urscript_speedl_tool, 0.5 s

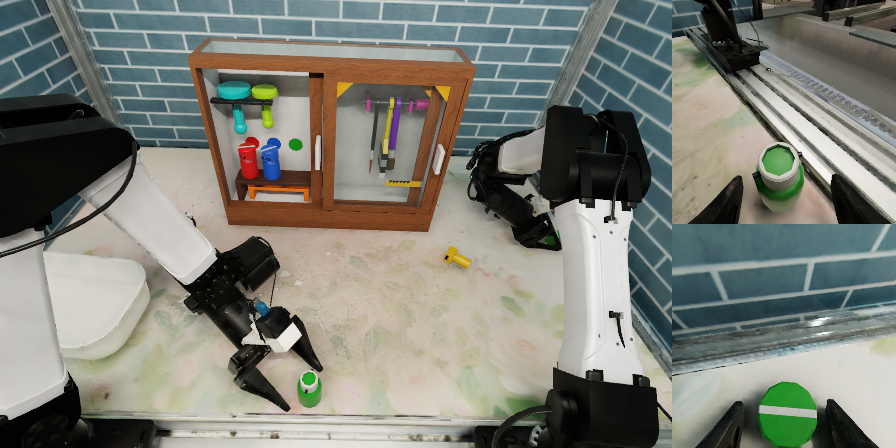R 483 508 527, 85 50 -18, -19 -3 -98, 57. L -36 489 202, 74 34 -59, -62 -2 -79, 66. Camera 522, 2 68 74, 100 -3 0

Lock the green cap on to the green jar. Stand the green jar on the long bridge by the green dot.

speedl(in_tool([0.001, -0.002, -0.001, -0.01, 0.00, 0.00]), a=5) # right
rq_move(99) # right
speedl(in_tool([-0.010, 0.002, 0.018, 0.00, 0.00, -0.01]), a=5) # left
rq_move(76) # left
